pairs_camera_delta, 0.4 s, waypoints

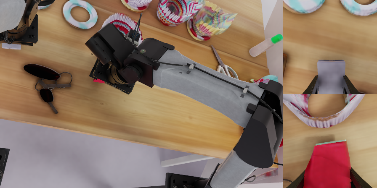R -85 -53 759, -32 -2 95, 86 41 30, 63. L -312 -143 678, -44 3 90, 90 2 44, 40. Camera 710, 42 -31 -85

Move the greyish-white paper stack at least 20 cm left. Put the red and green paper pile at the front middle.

R: position x=-12 y=+7 z=+18 rotation rx=+0.6 ry=+1.3 rz=-1.7 grip=-3 | L: position x=-16 y=+15 z=+15 rotation rx=-2.6 ry=-0.7 rz=-0.3 grip=-3
